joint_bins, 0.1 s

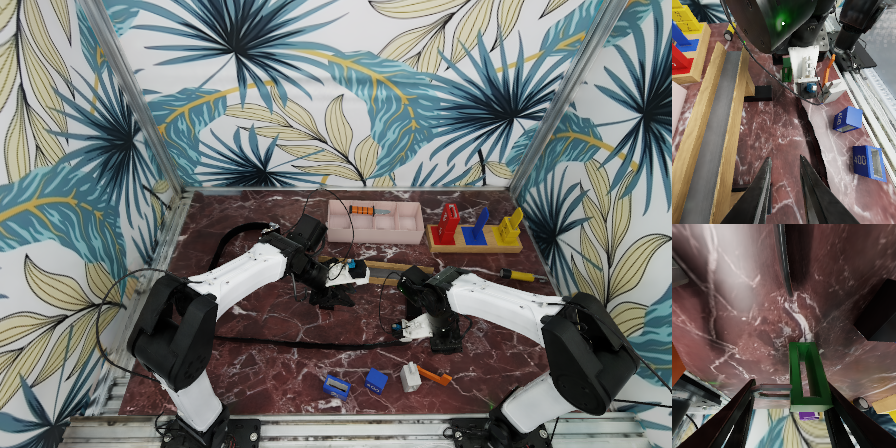R joints 34 89 52 -61 16 -52, 199 -219 48, 1 -30 -95, 100 -2 2, 63. L joints -31 98 70 -39 43 58, 261 11 136, -13 -73 -67, -99 16 1, 29. Camera -116 55 865, 63 -1 -77, -1 -100 1

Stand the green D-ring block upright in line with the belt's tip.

128 128 128 128 128 128 59 128 128 128 128 128 128 81
